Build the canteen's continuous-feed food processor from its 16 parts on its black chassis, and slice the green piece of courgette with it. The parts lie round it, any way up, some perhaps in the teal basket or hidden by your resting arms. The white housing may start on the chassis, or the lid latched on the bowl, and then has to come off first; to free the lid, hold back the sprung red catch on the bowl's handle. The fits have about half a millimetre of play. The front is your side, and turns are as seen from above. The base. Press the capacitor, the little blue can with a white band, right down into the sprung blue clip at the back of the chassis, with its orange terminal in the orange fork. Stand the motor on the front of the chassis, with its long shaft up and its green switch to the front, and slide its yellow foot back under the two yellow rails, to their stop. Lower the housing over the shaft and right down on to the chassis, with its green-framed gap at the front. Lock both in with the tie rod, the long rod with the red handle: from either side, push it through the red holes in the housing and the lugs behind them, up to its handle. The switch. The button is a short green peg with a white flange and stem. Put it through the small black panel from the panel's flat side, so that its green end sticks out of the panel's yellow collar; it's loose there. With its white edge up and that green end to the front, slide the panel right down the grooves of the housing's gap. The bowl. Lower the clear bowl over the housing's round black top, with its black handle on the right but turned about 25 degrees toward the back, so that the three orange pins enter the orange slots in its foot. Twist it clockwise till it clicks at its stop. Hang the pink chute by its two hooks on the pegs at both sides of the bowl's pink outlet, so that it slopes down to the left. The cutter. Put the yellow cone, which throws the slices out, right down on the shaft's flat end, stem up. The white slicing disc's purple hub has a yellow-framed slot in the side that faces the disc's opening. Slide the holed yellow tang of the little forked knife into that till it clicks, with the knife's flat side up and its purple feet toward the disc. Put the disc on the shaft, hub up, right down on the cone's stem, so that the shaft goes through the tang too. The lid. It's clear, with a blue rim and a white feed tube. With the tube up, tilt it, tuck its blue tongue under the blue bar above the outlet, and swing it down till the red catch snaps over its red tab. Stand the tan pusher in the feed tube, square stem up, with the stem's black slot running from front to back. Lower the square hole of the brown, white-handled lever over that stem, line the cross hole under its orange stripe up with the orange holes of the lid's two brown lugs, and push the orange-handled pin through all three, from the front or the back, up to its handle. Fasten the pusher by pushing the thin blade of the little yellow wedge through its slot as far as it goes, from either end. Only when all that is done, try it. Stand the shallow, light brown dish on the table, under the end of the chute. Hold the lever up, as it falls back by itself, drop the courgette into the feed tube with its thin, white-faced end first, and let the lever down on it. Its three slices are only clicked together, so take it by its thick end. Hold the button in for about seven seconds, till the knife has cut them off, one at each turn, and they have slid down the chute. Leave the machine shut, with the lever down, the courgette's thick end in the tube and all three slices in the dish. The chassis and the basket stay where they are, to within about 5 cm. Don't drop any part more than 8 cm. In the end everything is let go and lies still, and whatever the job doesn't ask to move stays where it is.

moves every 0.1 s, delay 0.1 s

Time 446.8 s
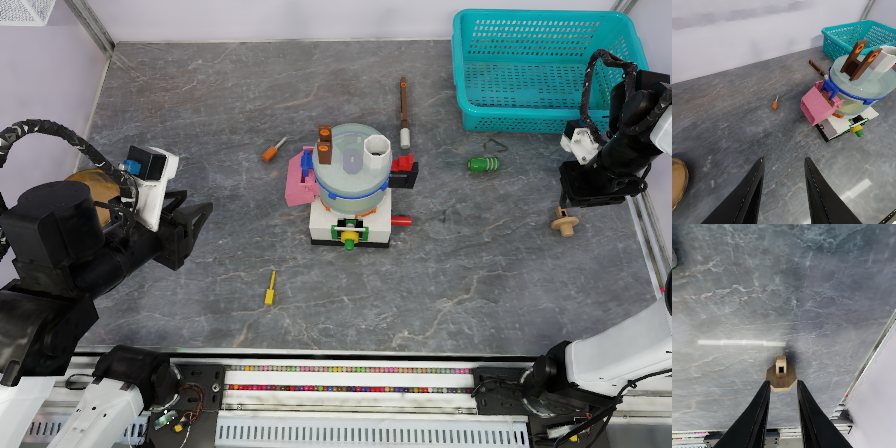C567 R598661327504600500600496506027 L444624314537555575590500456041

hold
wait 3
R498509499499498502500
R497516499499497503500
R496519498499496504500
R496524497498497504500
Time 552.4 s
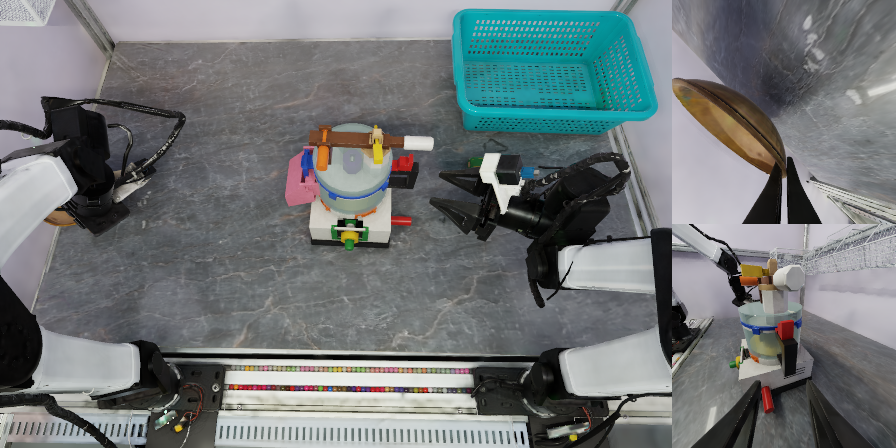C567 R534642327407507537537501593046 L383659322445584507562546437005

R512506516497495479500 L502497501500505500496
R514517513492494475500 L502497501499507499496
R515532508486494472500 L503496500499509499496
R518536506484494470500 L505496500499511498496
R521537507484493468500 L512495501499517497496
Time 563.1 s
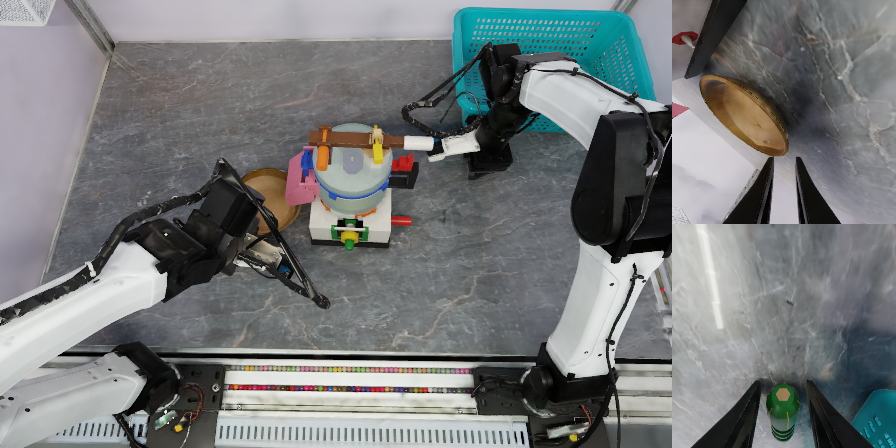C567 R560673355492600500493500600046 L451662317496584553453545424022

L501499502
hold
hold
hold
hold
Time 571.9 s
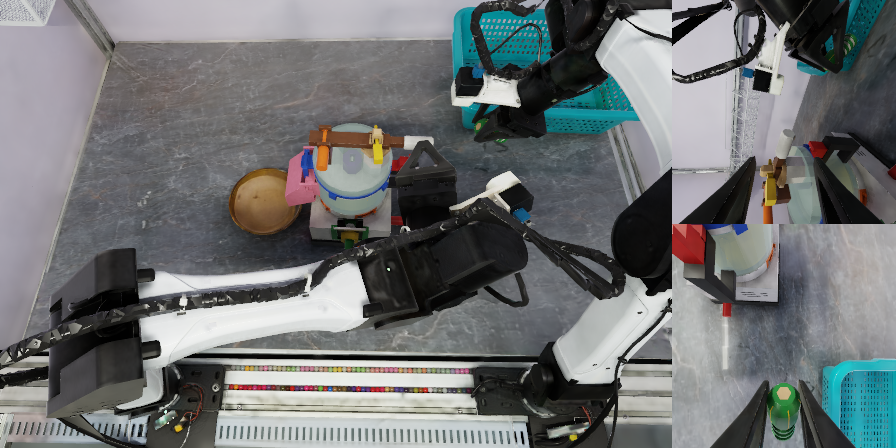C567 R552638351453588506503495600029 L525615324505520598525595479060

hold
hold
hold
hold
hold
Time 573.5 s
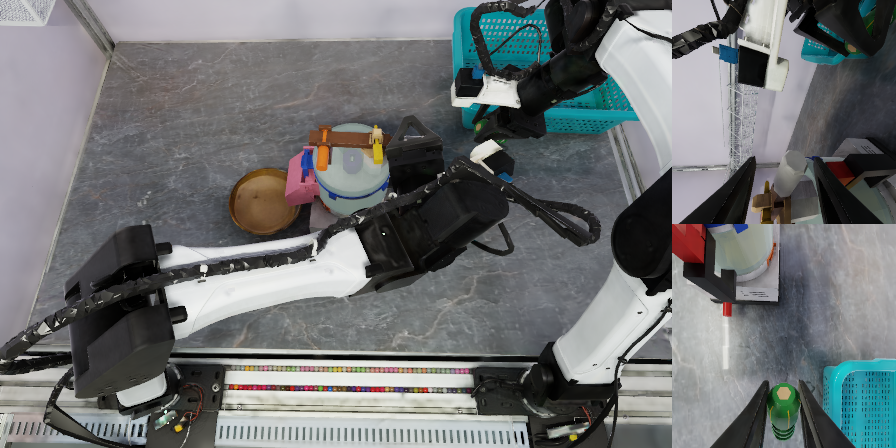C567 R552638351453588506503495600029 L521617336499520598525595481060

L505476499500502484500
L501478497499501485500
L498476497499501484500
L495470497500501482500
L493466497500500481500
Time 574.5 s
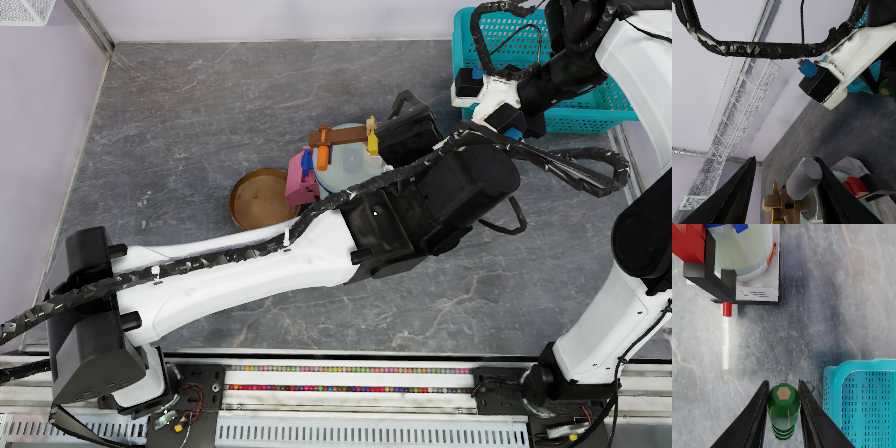C567 R552638351453588506503495600029 L520605337500521598555582482060

L483466498500499481500
L482468497500500481500
L481469497501500482500
L480470497501500481500
L479473497500500482500
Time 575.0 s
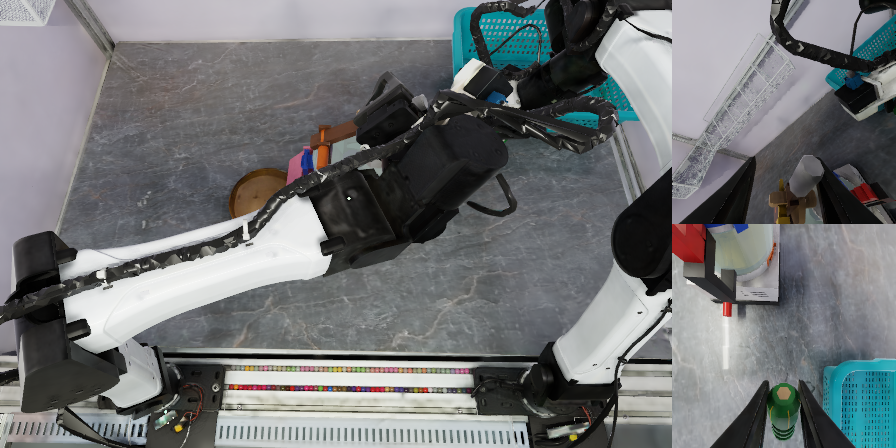C567 R552638351453588506503495600029 L514596338500521598570570485060

L479477496500500482500
L480480496500500483500
L479483496500500483500
L479487496499501484500
L478490496499501484500
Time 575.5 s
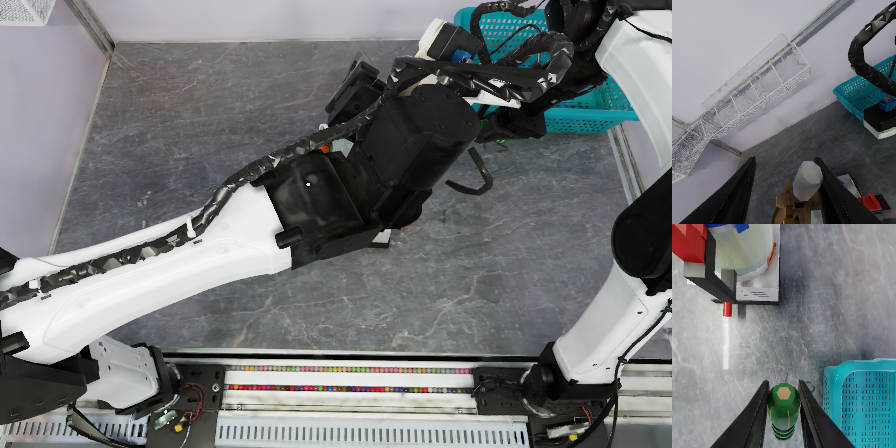C567 R552638351453588506503495600029 L507588338500520598583554489060

L478492496499501485500
R490493504501502508500 L478494496499501485500
R479485508502503516500 L478495496499501485500
R468475506503503522500 L485497495499502489500
R461467503503504526500 L492499495499503493500
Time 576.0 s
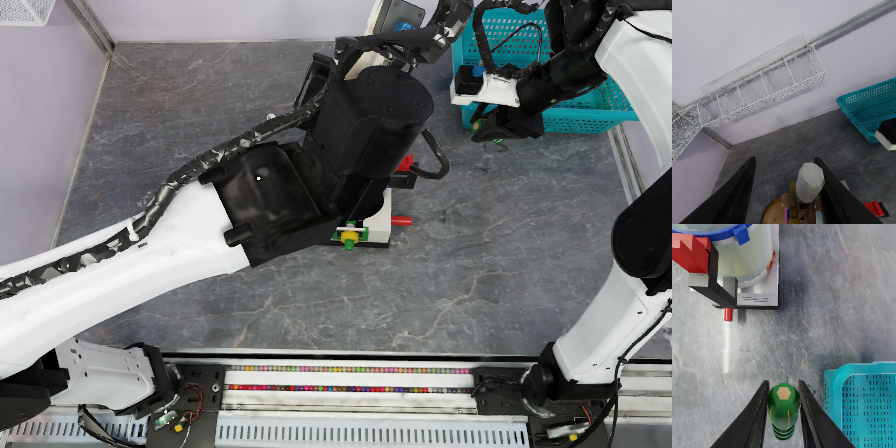C567 R550637352449586506505496600029 L498585339500520598592538492060

R467470501503503522500 L498501495499503497500
R466462496504503522500 L500503495499504499500
R463456492505503523500 L500503495499504500500
R465457491505502522500 L500503495499504500500
R465455489506502523500 L499501496
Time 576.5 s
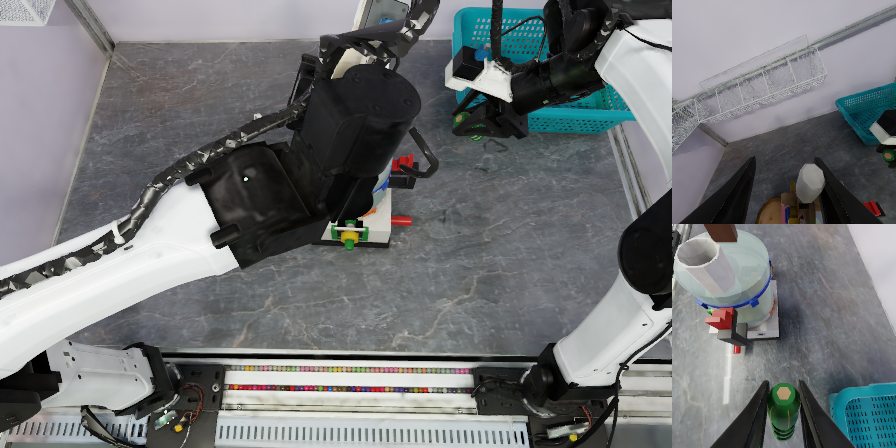C567 R540630350432572510511497599029 L497585338501521598594534492060

R465454488506503524500 L499498497
R467457487505503523500 L500497498
R465454486506502524500
R465452487506502526500
R468456489506502524500
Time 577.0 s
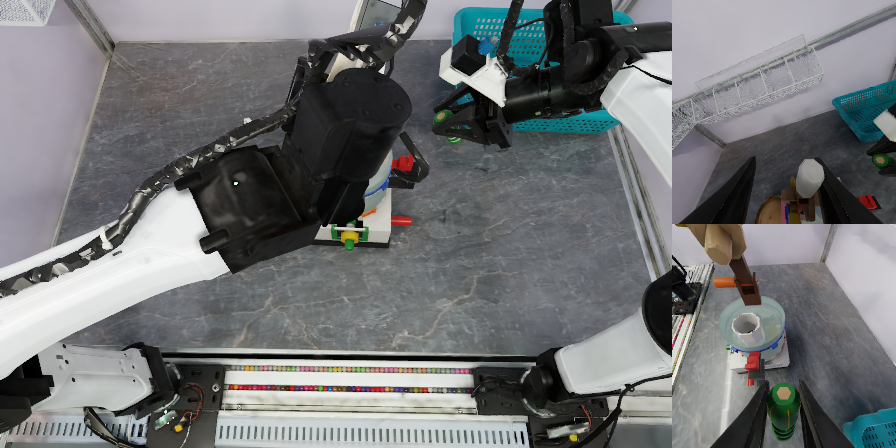C567 R530620343419556516517498598029 L496585337504521598594533489060

R468456488506502525500
R469456490507502525500
R472459491507501523500
R474460494509501523500
R477463497509501522500
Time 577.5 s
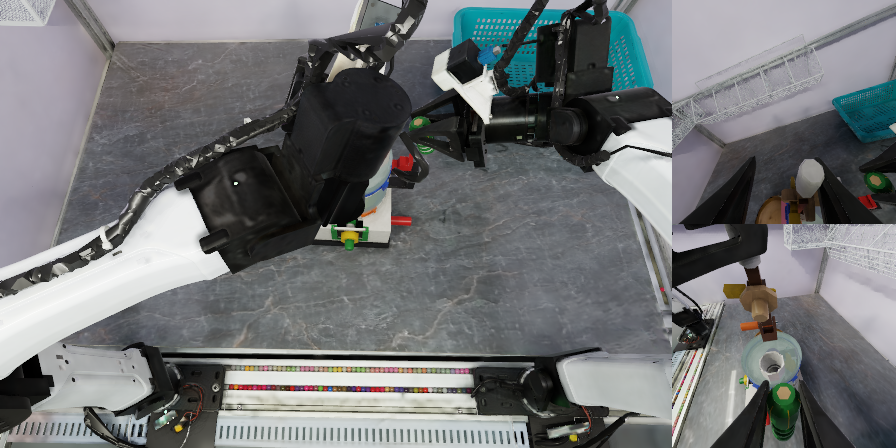C567 R520613336409536521523502597029 L496585337504521598594534489060

R479467496509501521500
R482466498510501518500
R485468500511501517500
R488470502512501516500
R489474502511502515500
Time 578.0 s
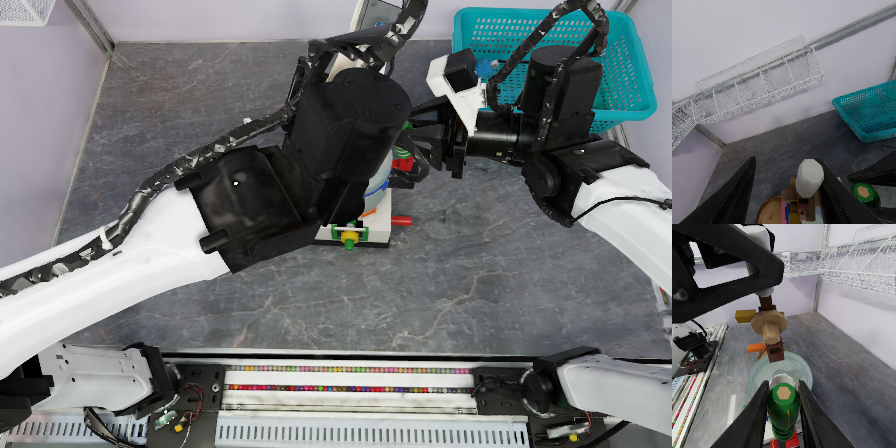C567 R513612334405519524526506596029 L497585337504521598594534489060

R489476502511502515500
R489477503511502514500
R491479503511502512500
R493481504509502509500
R495483504508502507500
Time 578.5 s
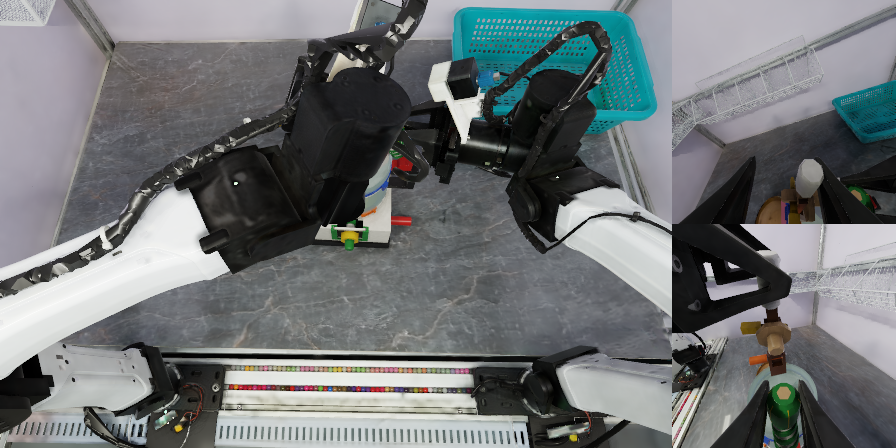C567 R511610333404506527527506596029 L497584338504521598594534489060

R496484504507501505500
R497487503507501504500
R497489503506501503500
R498490502506501503500
R499491501505500502500
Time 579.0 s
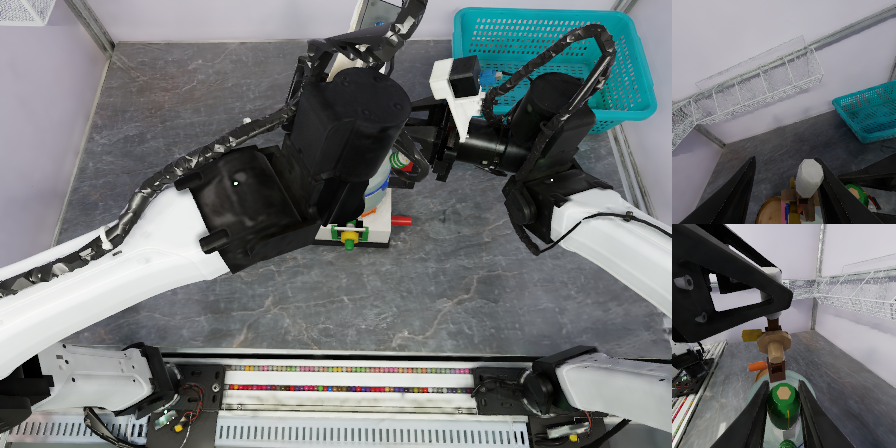C567 R510608333404502527527504596029 L497584338504521598594534489060

R500494501503500501500
R500497501
hold
hold
hold
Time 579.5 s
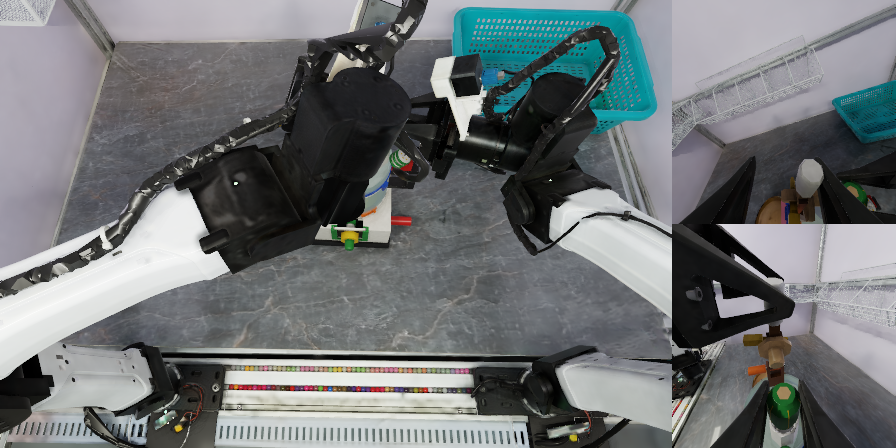C567 R509606334404500527527501596029 L497584338504521598594534489060

hold
hold
hold
hold
hold
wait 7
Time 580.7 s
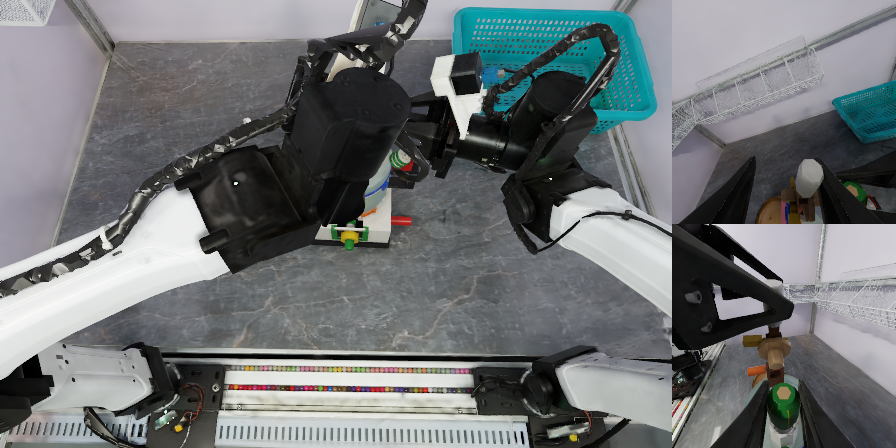C567 R509606334404500527527501596029 L496584338504521598594534489060

hold
R508499499
R516499498
R515498497
R517498494
R515497490
R516498489
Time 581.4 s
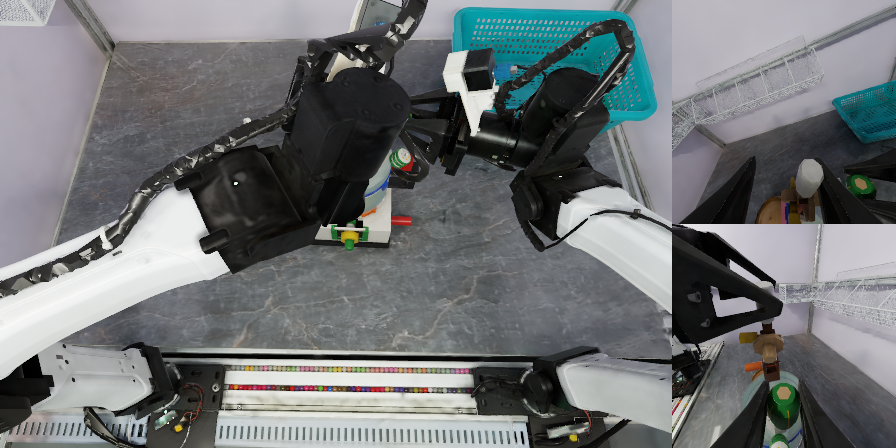C567 R513606335404500529529502596029 L496584338504521598594534489060

R512502490
R510505490
R509507490
R511506490
R512505490
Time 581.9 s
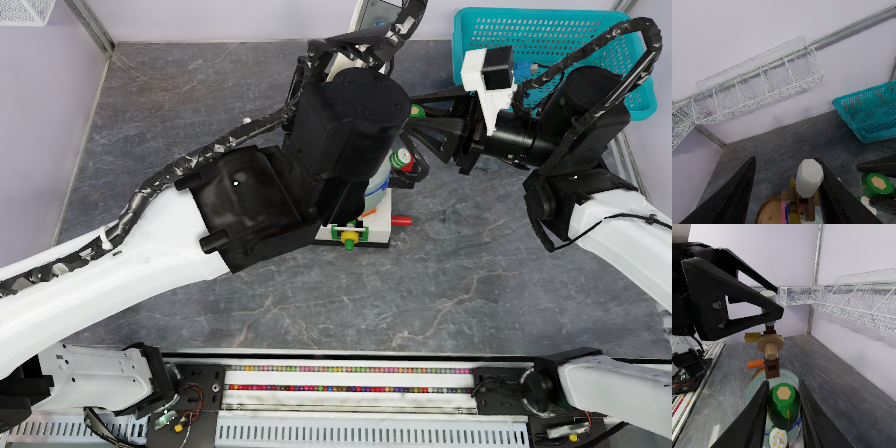C567 R517604334404499528528500596029 L496584338504521598594534489060

R512505490
R509506491
R506507491
R504507492
R503507492
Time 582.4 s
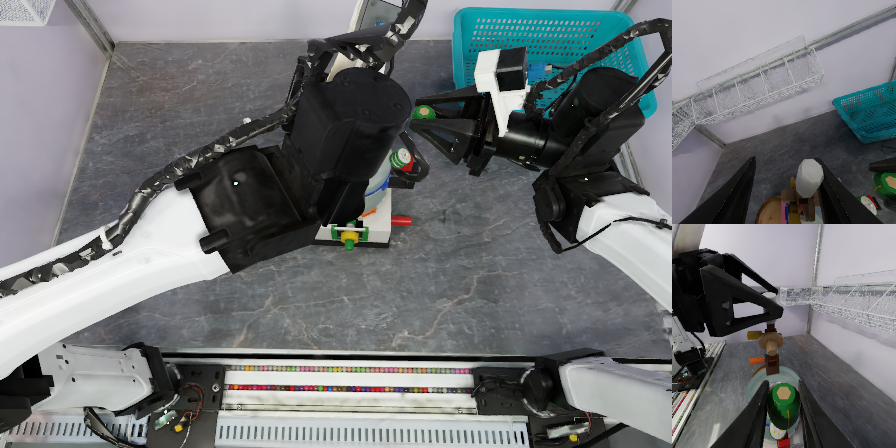C567 R520604333404499528528500596029 L496584338504521598594534489060

R503506493
R503506493
R503504495
R502502497
R501502499
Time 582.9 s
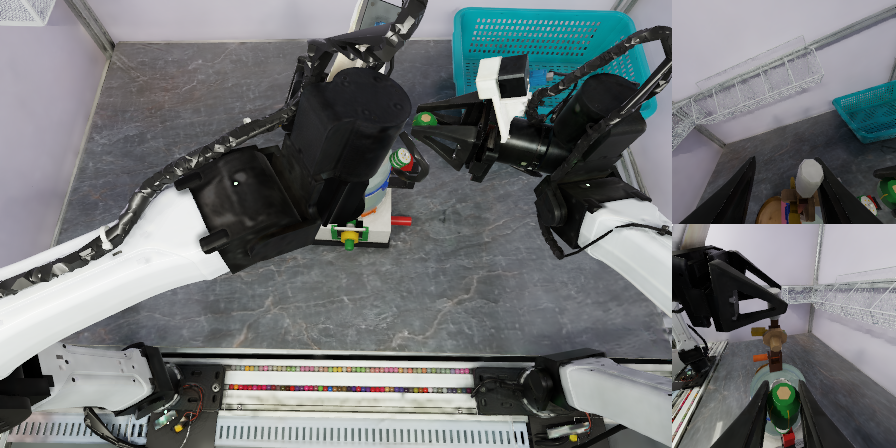C567 R520605332404500527527501596029 L496584338504521598594534489060

hold
hold
hold
hold
R508502501500499492500
R515503502499498484500
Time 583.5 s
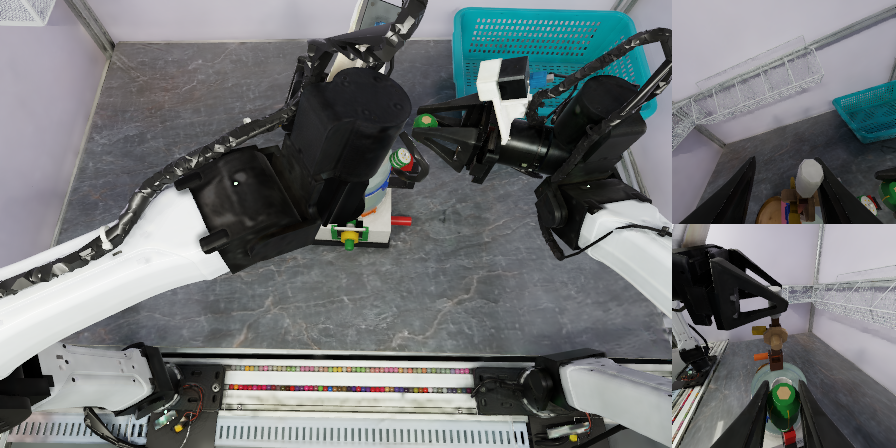C567 R521606331404501527527501596029 L496584338504521598594534489060

R522507504499497477500
R523513503498495474500
R523534499493493472500
R524552499488493470500
R525561500487493470500
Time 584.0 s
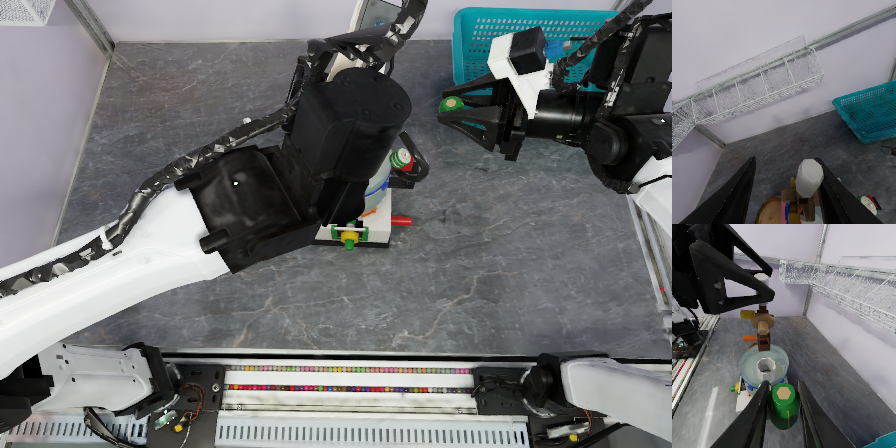C567 R530605337407525527526491596029 L496584338504521598594534489060

R526559497489493470500
R518543493493493478500
R517539495494494479500
R518538500495495479500
R517534505496496482500
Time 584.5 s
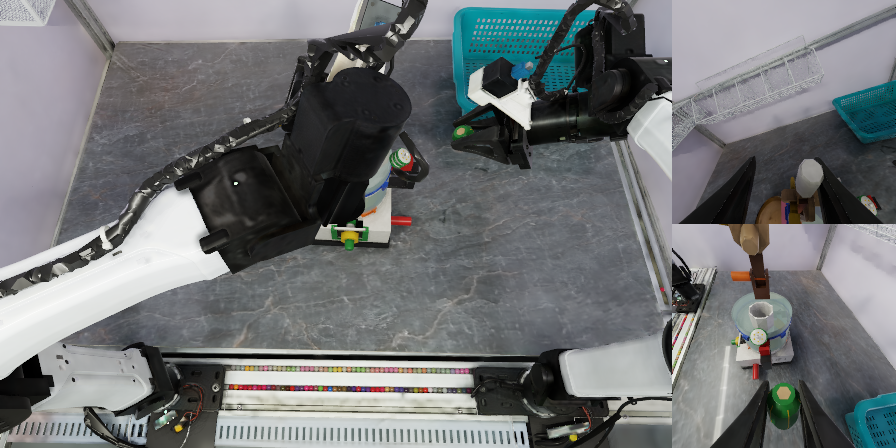C567 R538622338418554519518493598029 L496584338504521598594534489060

R518539507495496481500
R518541508495496479500
R515537508496496481500
R515539508496496480500
R516541509496496479500
